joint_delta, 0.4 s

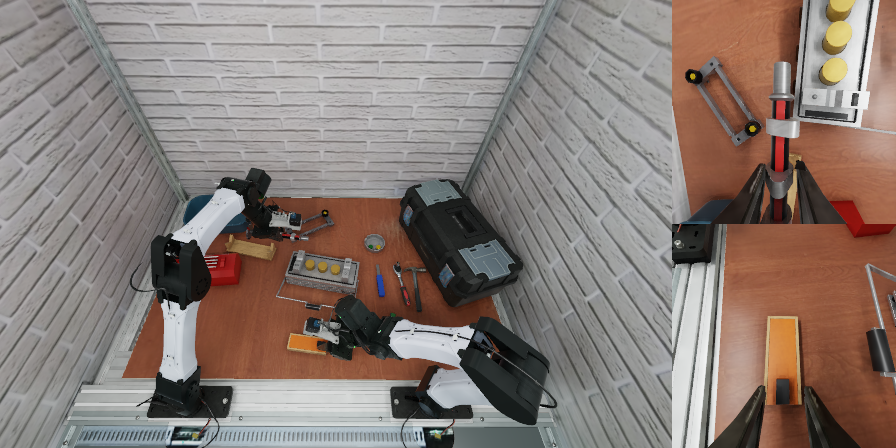R joints 54 75 25 1 -17 -23, 141 -26 56, 12 68 -72, 99 -14 4, 37. L joints -17 126 119 -69 18 79, 447 117 139, 12 -36 -93, -98 14 -17, 24. Camera -123 -59 886, 64 0 -77, 0 -100 1

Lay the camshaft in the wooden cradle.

R500500500500500500499 L563487509499516580476
